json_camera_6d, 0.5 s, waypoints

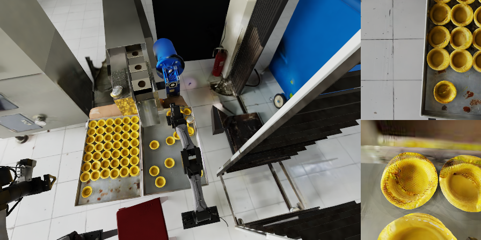R -45 -17 1158, -17 -17 97, 97 -21 13, 69. L -626 278 727, -10 7 99, 98 -18 11, 92. Camera 1062, 0 -50 -87
{"right": {"position": [-0.045, -0.017, 1.158], "rotation": [-0.180, -0.963, -0.199, 0.970, -0.208, 0.129], "gripper": 0.069}, "left": {"position": [-0.626, 0.278, 0.727], "rotation": [-0.184, -0.981, 0.056, 0.978, -0.177, 0.109], "gripper": 0.092}}

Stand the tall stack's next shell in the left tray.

{"right": {"position": [-0.045, -0.029, 1.135], "rotation": [-0.183, -0.962, -0.202, 0.969, -0.211, 0.131], "gripper": 0.058}, "left": {"position": [-0.626, 0.278, 0.726], "rotation": [-0.183, -0.981, 0.056, 0.978, -0.176, 0.109], "gripper": 0.092}}
